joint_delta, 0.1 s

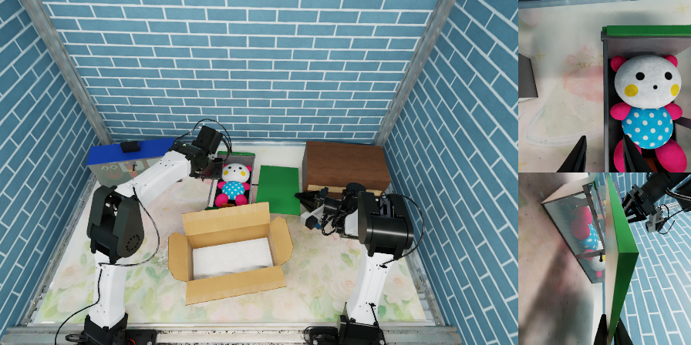R joints -8 118 45 58 -73 -92, 414 -203 92, 42 90 -9, 24 -1 97, 4. L joints -27 123 109 -46 -12 -20, 493 93 126, 52 -5 -85, -7 -100 1, 33. Camera -132 -48 875, 64 -2 -77, -1 -100 2

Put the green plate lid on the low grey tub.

R503527533611500476496 L500500500500500500499
